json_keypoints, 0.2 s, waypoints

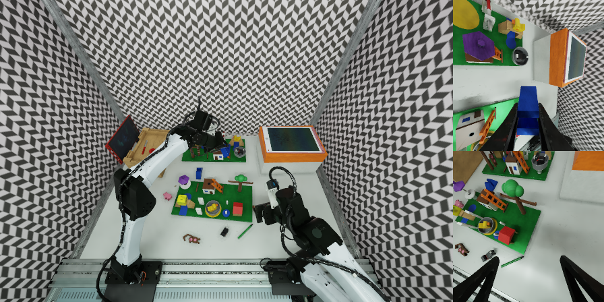R 206 -201 156, 61 30 -74, 30 -95 -14, 90. L 464 -38 213, 34 -59 -73, -2 -79 62, 26. Camera -47 -54 795, 64 1 -77, 0 -100 -1
{"right": {"points": [133.1, -236.3, 244.0, 189.8, -148.5, 163.3, 222.4, -252.7, 148.1]}, "left": {"points": [422.4, 32.5, 301.0, 463.1, -56.0, 227.2, 464.1, -19.6, 198.6]}}

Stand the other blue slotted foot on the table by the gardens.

{"right": {"points": [133.2, -236.8, 245.4, 190.8, -149.0, 165.3, 223.1, -253.4, 150.0]}, "left": {"points": [435.5, 23.0, 277.7, 494.6, -43.7, 195.6, 493.8, -13.7, 178.0]}}
